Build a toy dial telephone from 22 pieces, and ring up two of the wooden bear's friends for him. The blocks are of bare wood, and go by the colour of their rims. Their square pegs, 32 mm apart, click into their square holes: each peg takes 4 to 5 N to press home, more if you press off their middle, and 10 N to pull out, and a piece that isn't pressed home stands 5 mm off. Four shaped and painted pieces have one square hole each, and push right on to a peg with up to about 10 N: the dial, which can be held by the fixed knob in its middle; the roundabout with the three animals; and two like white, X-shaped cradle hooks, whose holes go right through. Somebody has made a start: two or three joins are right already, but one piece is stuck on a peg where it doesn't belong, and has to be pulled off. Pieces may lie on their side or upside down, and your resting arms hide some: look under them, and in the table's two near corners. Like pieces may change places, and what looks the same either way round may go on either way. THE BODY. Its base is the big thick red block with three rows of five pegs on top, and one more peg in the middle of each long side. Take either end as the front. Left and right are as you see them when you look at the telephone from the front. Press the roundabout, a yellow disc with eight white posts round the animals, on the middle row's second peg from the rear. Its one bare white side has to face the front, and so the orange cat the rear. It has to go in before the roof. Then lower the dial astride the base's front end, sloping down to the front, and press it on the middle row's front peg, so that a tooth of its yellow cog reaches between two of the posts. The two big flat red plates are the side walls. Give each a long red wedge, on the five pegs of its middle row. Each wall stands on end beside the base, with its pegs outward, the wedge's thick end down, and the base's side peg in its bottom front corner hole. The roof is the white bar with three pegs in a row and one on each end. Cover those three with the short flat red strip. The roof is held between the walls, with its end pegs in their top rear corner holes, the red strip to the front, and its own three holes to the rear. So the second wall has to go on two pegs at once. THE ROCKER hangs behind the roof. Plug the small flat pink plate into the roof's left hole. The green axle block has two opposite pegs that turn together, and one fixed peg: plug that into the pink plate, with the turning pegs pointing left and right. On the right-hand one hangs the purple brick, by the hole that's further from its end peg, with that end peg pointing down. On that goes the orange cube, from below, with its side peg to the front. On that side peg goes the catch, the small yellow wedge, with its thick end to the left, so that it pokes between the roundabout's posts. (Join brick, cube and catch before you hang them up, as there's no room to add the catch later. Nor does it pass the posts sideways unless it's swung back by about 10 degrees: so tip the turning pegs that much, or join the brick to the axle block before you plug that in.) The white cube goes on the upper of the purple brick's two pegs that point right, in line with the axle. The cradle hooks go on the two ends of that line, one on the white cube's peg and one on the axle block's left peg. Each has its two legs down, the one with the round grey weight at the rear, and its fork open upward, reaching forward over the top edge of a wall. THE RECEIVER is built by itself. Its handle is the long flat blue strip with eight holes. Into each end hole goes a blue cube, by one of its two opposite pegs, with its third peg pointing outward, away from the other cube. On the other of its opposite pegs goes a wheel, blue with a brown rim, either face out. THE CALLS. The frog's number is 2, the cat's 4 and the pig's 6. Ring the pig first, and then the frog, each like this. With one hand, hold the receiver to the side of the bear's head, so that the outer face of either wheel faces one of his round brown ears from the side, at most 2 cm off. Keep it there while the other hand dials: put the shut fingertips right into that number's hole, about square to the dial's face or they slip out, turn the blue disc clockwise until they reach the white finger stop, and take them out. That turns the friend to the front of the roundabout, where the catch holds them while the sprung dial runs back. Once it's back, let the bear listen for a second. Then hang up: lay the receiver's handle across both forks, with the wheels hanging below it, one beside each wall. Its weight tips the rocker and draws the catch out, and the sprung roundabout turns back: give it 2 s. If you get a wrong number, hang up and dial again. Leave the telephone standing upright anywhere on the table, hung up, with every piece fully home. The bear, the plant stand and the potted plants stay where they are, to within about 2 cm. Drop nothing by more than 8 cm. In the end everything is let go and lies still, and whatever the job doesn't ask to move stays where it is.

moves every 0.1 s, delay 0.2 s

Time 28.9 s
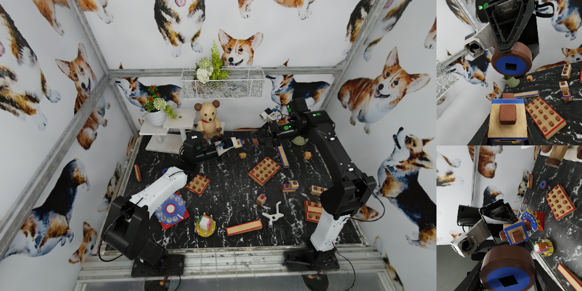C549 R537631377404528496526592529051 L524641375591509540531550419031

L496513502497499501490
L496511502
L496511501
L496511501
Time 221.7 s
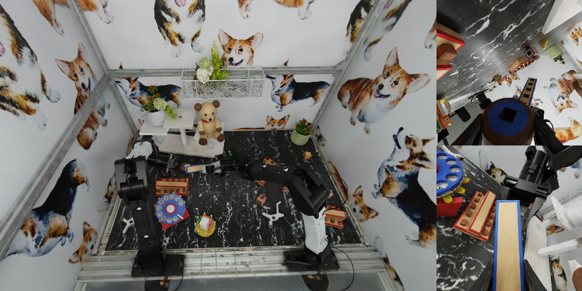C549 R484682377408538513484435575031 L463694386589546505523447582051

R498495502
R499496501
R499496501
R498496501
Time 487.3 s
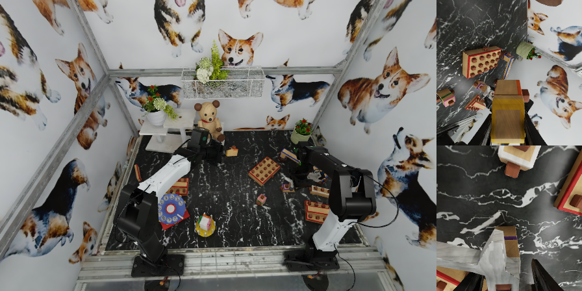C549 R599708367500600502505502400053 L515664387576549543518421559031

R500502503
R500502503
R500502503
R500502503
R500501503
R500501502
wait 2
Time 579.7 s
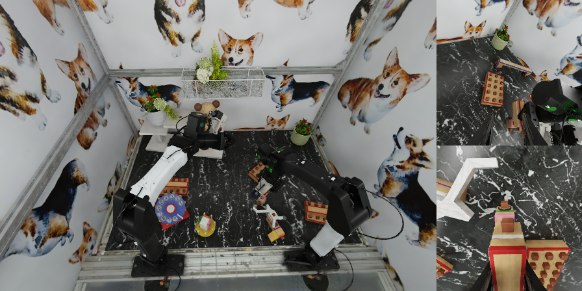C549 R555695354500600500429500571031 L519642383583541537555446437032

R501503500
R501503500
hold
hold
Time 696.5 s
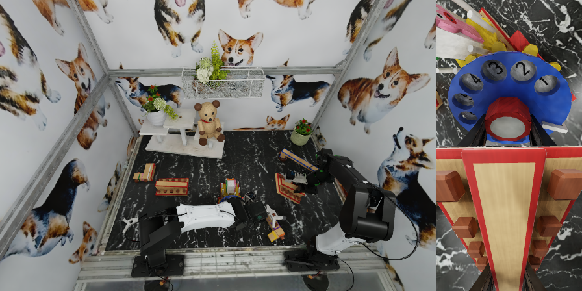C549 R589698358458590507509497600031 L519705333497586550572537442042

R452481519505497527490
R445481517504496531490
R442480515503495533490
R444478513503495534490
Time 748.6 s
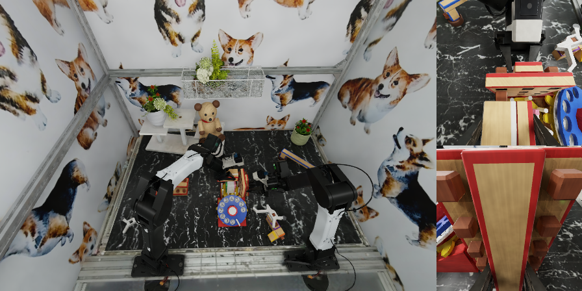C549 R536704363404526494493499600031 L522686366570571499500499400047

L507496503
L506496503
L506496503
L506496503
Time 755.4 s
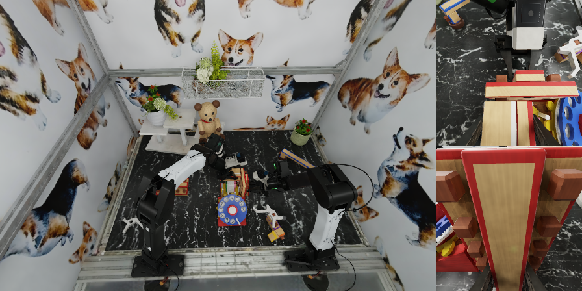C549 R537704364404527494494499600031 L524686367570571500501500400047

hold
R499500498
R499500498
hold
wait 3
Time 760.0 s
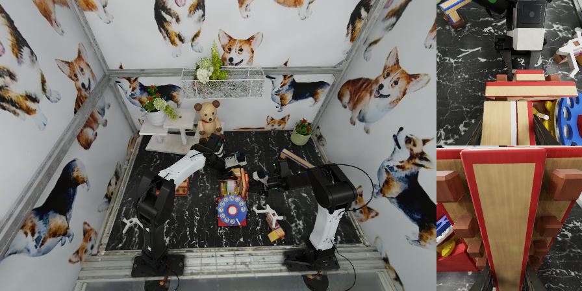C549 R537704364404527494494499600031 L524686367570571500501499400047

hold
hold
hold
hold
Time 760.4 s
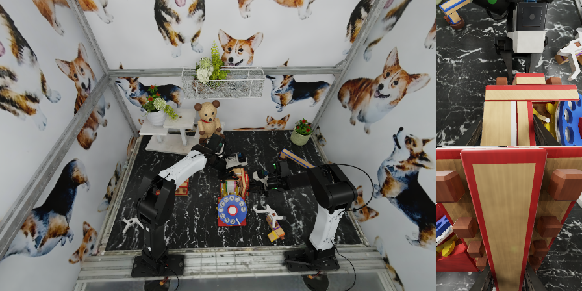C549 R537704364404527494494499600031 L525686367570571501502500400047

R500496499501499502490 L495505504500498503490
R500493498502498503490 L491510507500496505490
R498493497502497503490 L497506506501498503490
R496493496503497503490 L503501505503500500490
R493493495503496503490 L510496504504502497490
R491493493504495503490 L517491502505504494490
R489493492504494503490 L523486501506506491490
R487493491504494503490 L528482500508508489490
R485493490505493503490 L533478498509510487490
R483493489505492502490 L538473497510511484490
R483493489505492502490 L537474497509511484490
R483493489505492503490 L537474497509511484490
R483493489505492503490 L537474497510511484490
R483493489505492503490 L537473497510511484490
R488493491504494503490 L526483500507507489490
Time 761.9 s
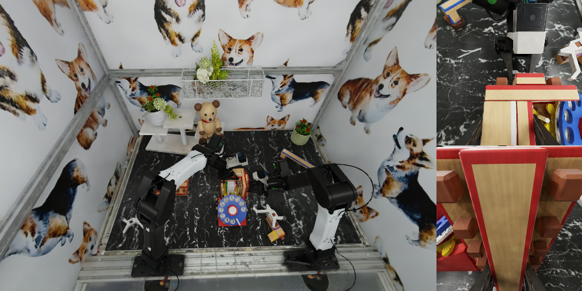C549 R537704364404527494494499600031 L525686367570572501502500400047

R492493494503495503490 L515492504505503494490
R495493496503497503490 L505499505503500499490
R498493498502498504490 L495506507501498503490
R502493500502499504490 L484513508499495507490
R506493502501500504490 L474520508497492512490
R505493501501500504490 L474520508497492512490
R505493501501500504490 L475519508497492512490
R505493501501500504490 L476519507497492511490
R505493501501500504490 L476519507497492511490
R502496501501500502490 L489510503498497505490
R498500499500500500490 L503499499500501499490
R498500499
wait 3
L500500501500500500518
L500500501500500500518
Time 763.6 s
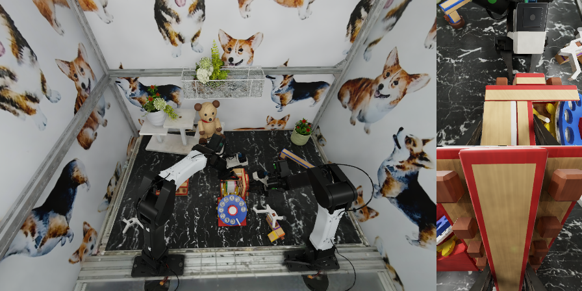C549 R537704364404527494494499600031 L525686367569572501502500400047

L500500501500500500516
L493505502
L488508503497497503500
L490508502497498503500
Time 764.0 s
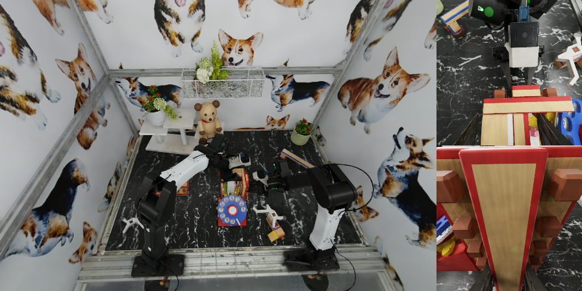C549 R537704364404527494494499600031 L529684366571570501499503400064

L491508501497498503500
L491508501497498503500
L486503501497498503500
L481498501497498503500
L471489500497498503500
L463481498498498504500
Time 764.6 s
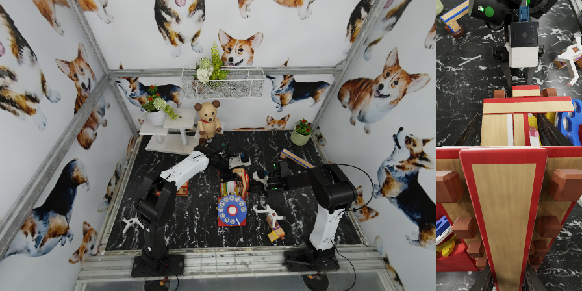C549 R537704364404527494494499600031 L528684366571570501499502400064

L455477491499497506492
L452474484500497508492
L453477480500497509495
L449487480500496513493
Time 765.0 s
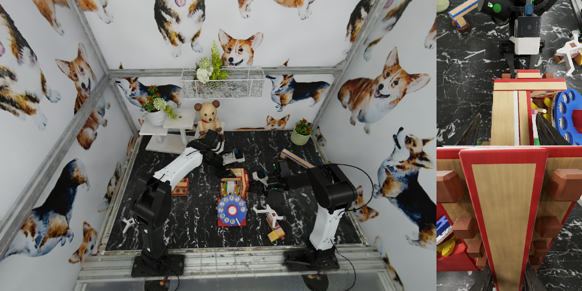C549 R537704364404527494494499600031 L521679367570571502502502400059

L445498482500495516493
L441505482499494519500
L438514484499494522500
L437523485498494525500
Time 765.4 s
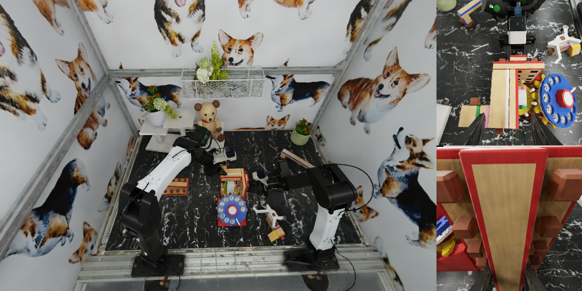C549 R537704364404527494494499600031 L511671364568573506503506400050

L442527486497495525500
L441530488496495526500
L439530488496495527500
L443527488496495525500
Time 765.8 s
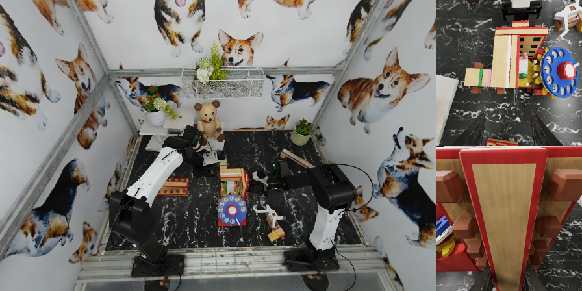C549 R536704364404527494494499600031 L497672363554583513507510401050

L442526487495496526500
L440525486495497527500
L445523486495497525500
L442524485493498527500
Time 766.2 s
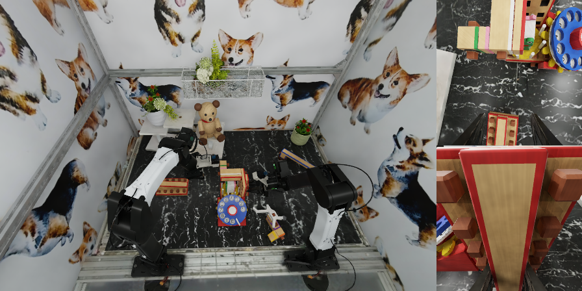C549 R536704364404527494494499600031 L485677363537592515509512401050

L440524484492499528500
L445521484492499525500
L442524485490499526500
L440527486489499527500
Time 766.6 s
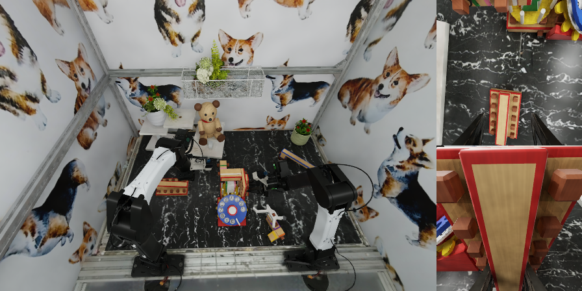C549 R536704364404527494494499600031 L473681364519597515508514401050

L445526486488499525500
L447531491487500525500
L449533495486501524500
L450533498486501523500
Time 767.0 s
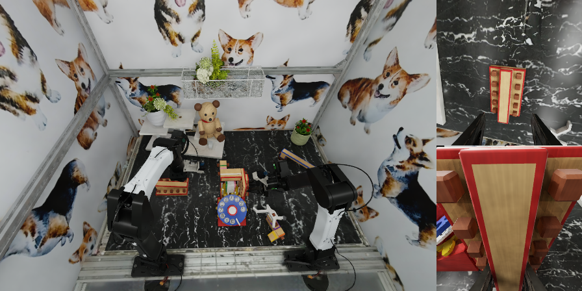C549 R536704364404527494494499600031 L461685365502599514507514401050

L454533502488501520500
L461528505490501517500
L467524505492501515500
L473518502493501512500
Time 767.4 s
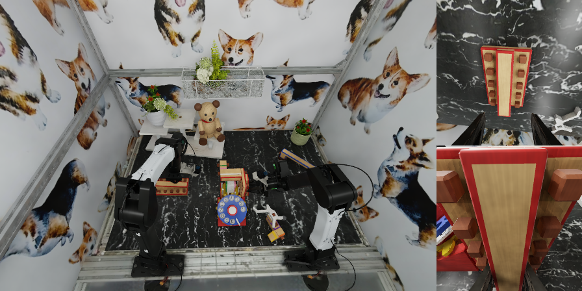C549 R536704364404527494494499600031 L453694367488599506505507400050

L475515498493501511500
L476513496494500509500
L477513494493500509500
L478513492493500508500
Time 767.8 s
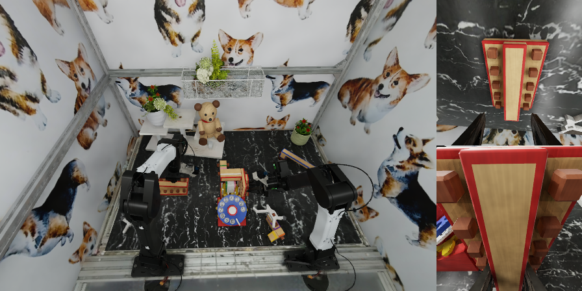C549 R536704364404527494494499600031 L449701372481598505503505400050

L479513490492500508500
L480511488492499507500
L480512486492499507500
L480514485492499507500
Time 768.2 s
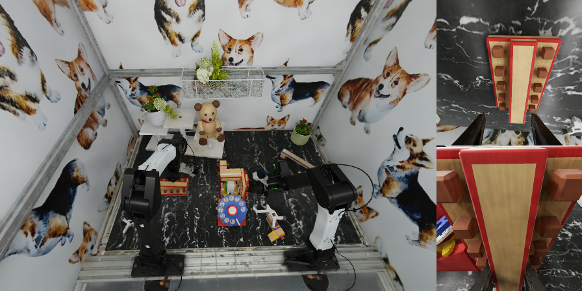C549 R536704364404527494494499600031 L447703374480598506502506400050

L480515483492499507500
L480515481491499507500
L481514480490499507500
L482511481490499507500
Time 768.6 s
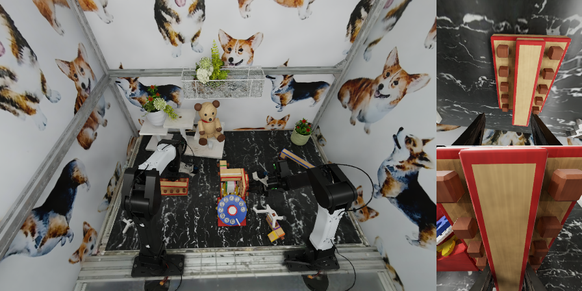C549 R536704364404527494494499600031 L447704376480598507502508400050

L482511480490499507500
L482510480490499507500
L482509480490499507500
L482509480490499507500
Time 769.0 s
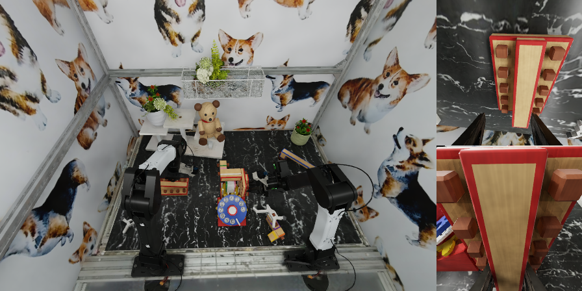C549 R536704364404527494494499600031 L446705376479598507502508400050

L482509480490499507500
L482509480490499506500
L483509480490499506500
L485509480491500506500
L488508481491500505500
L489507482491500505500
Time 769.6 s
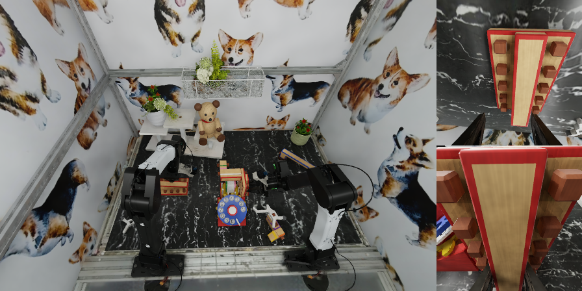C549 R536704364404527494494499600031 L445705375478597506503507400050

L490506484492500504500
L490506484492500504500
L490505485493500504500
L490505485493500504500
L490505485493499504500
L490505484493499504500
L490505484493499504500
L490505485493499504500
L490505484493499504500
L490505485493499504500
L490505484493499504500
L490505485493499504500
L490505485493499504500
L490505484493499504500
L490505485493499504500
L490505484493499504500
L490505484493499504500
L490505485493499504500
L490505484493499504500
L490505485493499504500
L490505484493499504500
L490505484493499504500
L490505485493499504500
L490505485493499504500
L490505484493499504500
L490505485493499504500
L490505485493499504500
L490505484493499504500
L490505484493499504500
L490505485493499504500
L490505484493499504500
L490505485493499504500
L490505485493499504500
L490505485493499504500
L490505484493499504500
L490505484493499504500
L491505486493500504500
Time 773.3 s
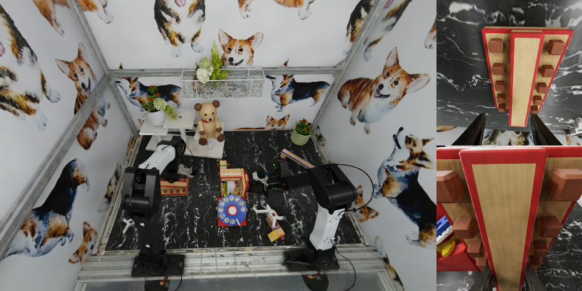C549 R536704364404527494494499600031 L444706375477597505502505400050

L491505487494500503500
L492505488494500503500
L492505488494499503500
L492504488495499503500
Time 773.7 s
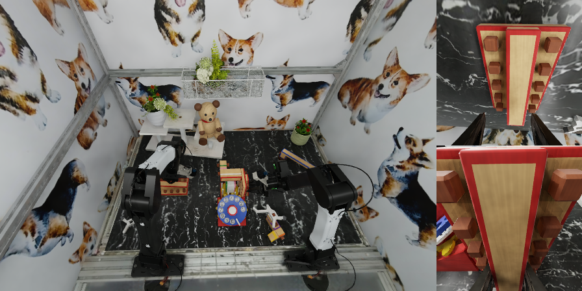C549 R536704364404527494494499600031 L444706374476597503502504400050

L493504489495499503500
L493504489495499503500
L493504489495499503500
L489511488495499503500
L486517488495499504500
L487516490495499504500
L489515496497500503500
L492514499
L493513498
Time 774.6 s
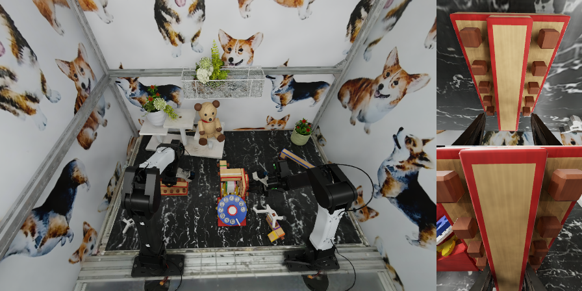C549 R536704364404527494494499600031 L441710371474596499503500400050

L493513498
L493512498
L493511498
L493511498499501501500
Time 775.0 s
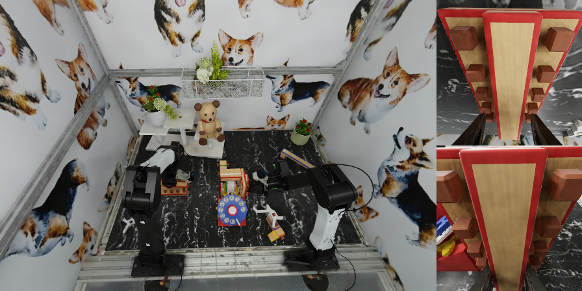C549 R536704364404527494494499600031 L440713371473596499503500400050

L494511498
L495509497
L496507496
L496505496
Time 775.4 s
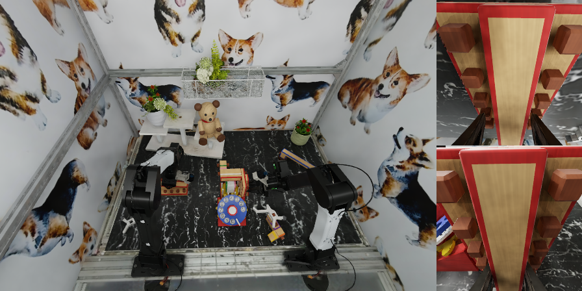C549 R536704364404527494494499600031 L439716371473596500503501400050

L496504496
L496503496
L496503495
L496503496
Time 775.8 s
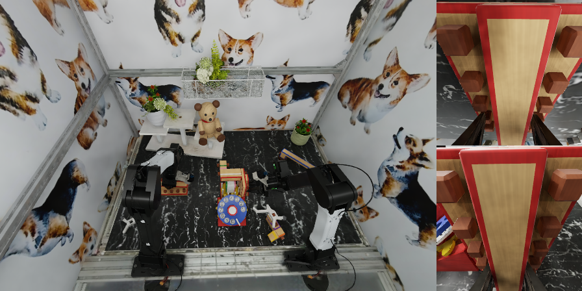C549 R536704364404527494494499600031 L439717372473596500503501400050

L497503496
L497502497
L497502497
L497502497
L497502497
L497502496
L498502497
L498501497
L499500498
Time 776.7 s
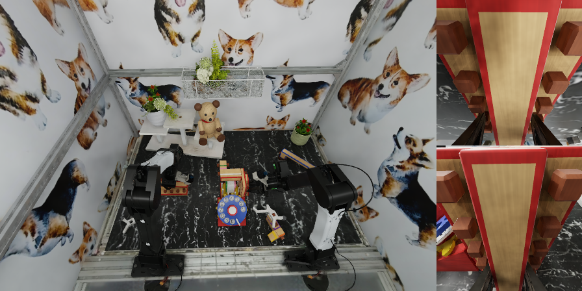C549 R536704364404527494494499600031 L439717371473596500502500400050

hold
L499500498
L499500498
L499500498
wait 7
L499500498499500500460
L500500499499500500460
L500500500500500500469
L500500500500500500470
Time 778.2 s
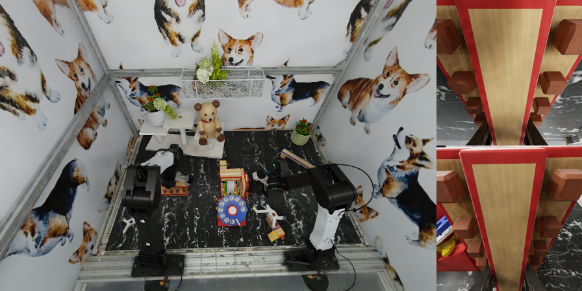C549 R536704364404527494494499600031 L438717371473596499502499400032

L500500500500500500470
L500500500500500500470
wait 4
L500493500
L500486500
L500473500
L500460500
L509448505502499494490
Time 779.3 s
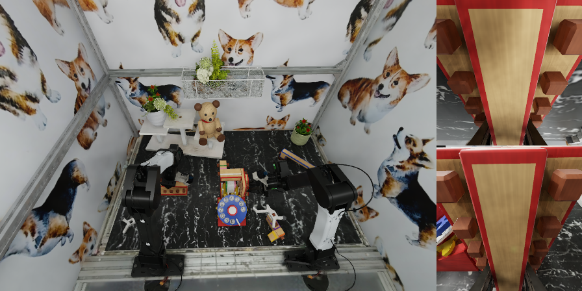C549 R536704364404527494494499600031 L438717370473596498502498400031

L518440508505499488490
L529447505506498480490
L536458501506498475490
L541473498504498472490
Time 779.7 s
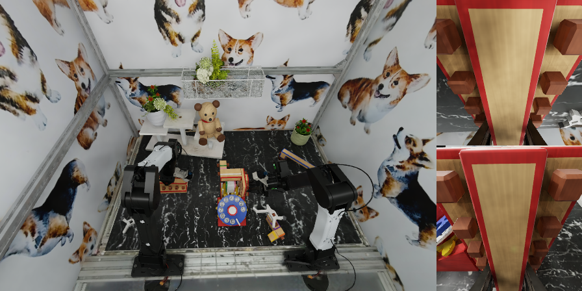C549 R536704364404527494494499600031 L439709370474596495503495400031

L544482500504498470490
L546485503506498469490
L547485505507497469490
L548486504508497468490
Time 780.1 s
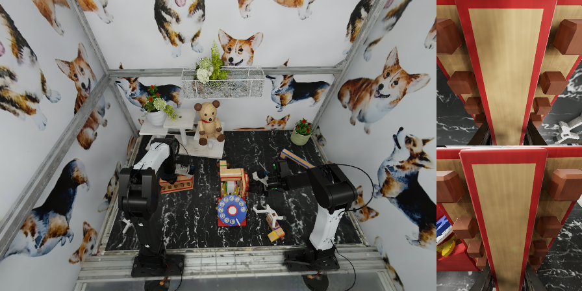C549 R536704364404527494494499600031 L448703369498600494504494400031

L548485506508498468490
L547482507509498467490
L547480509509497466490
L546477509510497466490
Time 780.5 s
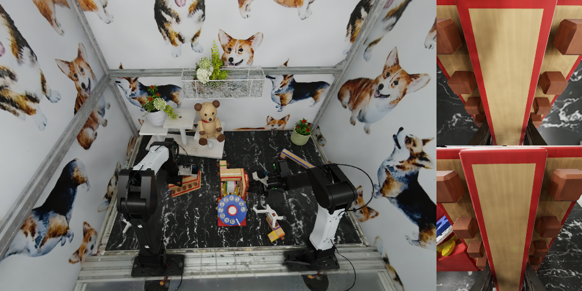C549 R536704364404527494494499600031 L457705367520598494505492400031

L546474508510498465490
L544471508510499465490
L543468508510499464490
L541467507510499464490
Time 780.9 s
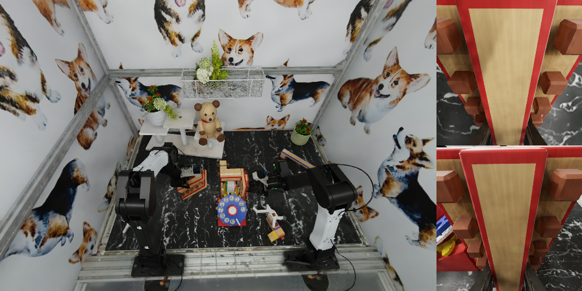C549 R536704364404527494494499600031 L468706365547588495506492400031

L539465506510499464490
L537464505510500463490
L534463505510500463490
L531466503511501463490
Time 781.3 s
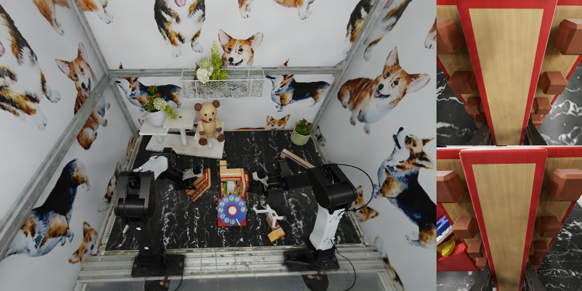C549 R536704364404527494494499600031 L476705363565576497506491401031

L529470502511501463490
L526477501510502465490
L522481502510502468490
L519485504509502472490
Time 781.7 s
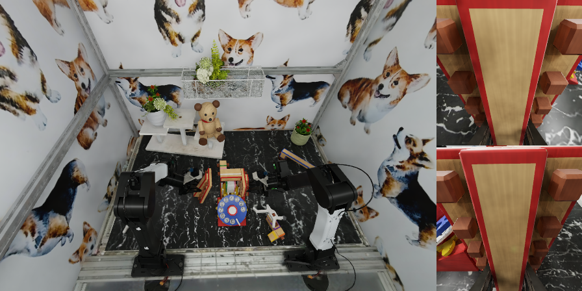C549 R536704364404527494494499600031 L483704360584554500505492400031

L515484505508502478490
L515483507508502482490
L515484506506502486490
L516485505505502487490
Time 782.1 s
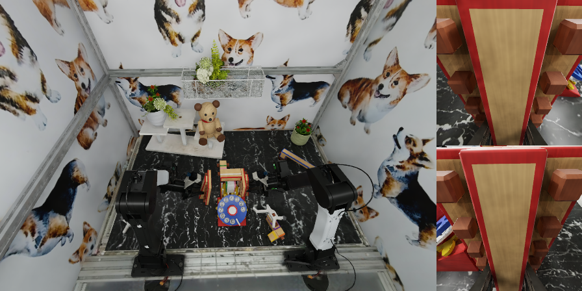C549 R536704364404527494494499600031 L486706358592539502504495400031

L514484504504502489490
L515485504504503490490
L516486503503503491490
L515486502503503492490
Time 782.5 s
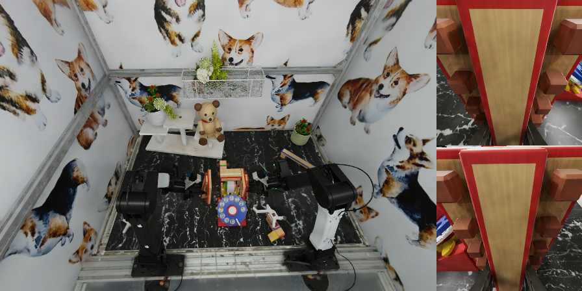C549 R536704364404527494494499600031 L488706359594535504506497400031

L514486502503503492490
L513487502502503493490
L512487501502503493490
L510486501503504494490
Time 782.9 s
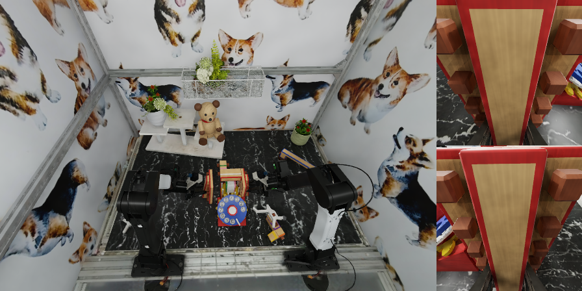C549 R536704364404527494494499600031 L490706360594533505506497400031

L509487501503503494490
L508487501503504494490
L508487501503504494490
L508487501503504494490
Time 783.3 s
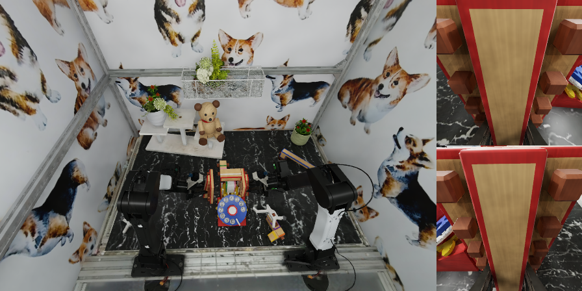C549 R536704364404527494494499600031 L490706360594532505506497400031

L508487501503503494490
L508487501502504494490
L508487501503504494490
L508487501503504494490
L508487501502504494490
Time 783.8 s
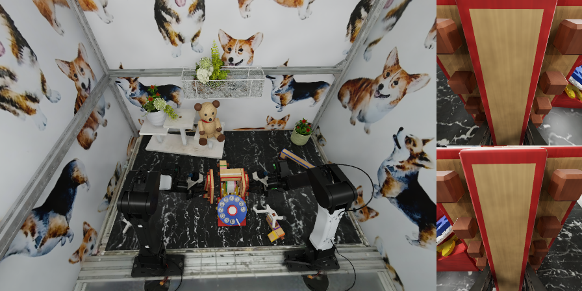C549 R536704364404527494494499600031 L490706360595532505506497400031

L508487501502504494490
L508487501502503494490
L508487501502503494490
L508487501503504494490
L508487501503504494490
L508487501503504494490
L508487501503504494490
L508487501503504494490
L508487501503504494490
L508487501503504494490
L508487501503504494490
L507487501503503494490
L505487502503503495490
